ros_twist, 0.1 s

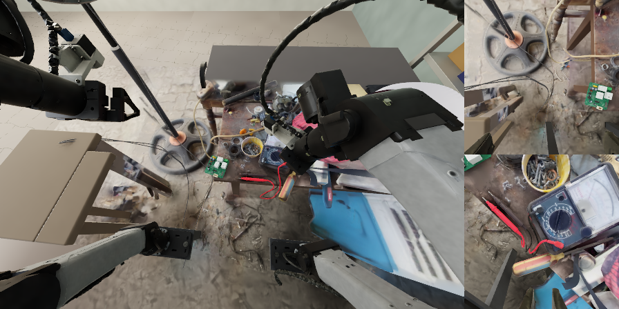R 251 -147 195, 24 10 -97, 73 -67 11, 16. L 277 278 318, 48 0 -88, 2 -100 1, 93. Camera 66 -18 574, 43 7 -90, 9 -100 -3

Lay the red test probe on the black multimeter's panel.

right_twist: {linear: {x: -0.008, y: 0.057, z: -0.068}, angular: {x: -0.13, y: 0.10, z: 0.43}}
right_gripper: {position: 0.016}
left_twist: {linear: {x: 0.000, y: 0.000, z: 0.000}, angular: {x: 0.00, y: 0.00, z: 0.00}}
left_gripper: {position: 0.093}
